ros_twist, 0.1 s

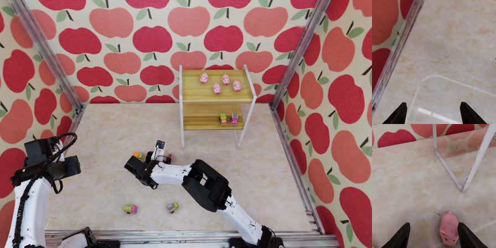R 379 58 56, 84 -26 -47, -33 -94 -6, 63. L 260 406 177, 53 17 -83, 33 -95 1, 69. Camera -110 -40 890, 63 -1 -78, -2 -100 0

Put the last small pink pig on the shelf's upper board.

right_twist: {linear: {x: 0.000, y: 0.002, z: -0.003}, angular: {x: -0.01, y: 0.03, z: -0.01}}
right_gripper: {position: 0.064}
left_twist: {linear: {x: 0.000, y: 0.000, z: 0.000}, angular: {x: 0.00, y: 0.00, z: 0.00}}
left_gripper: {position: 0.069}
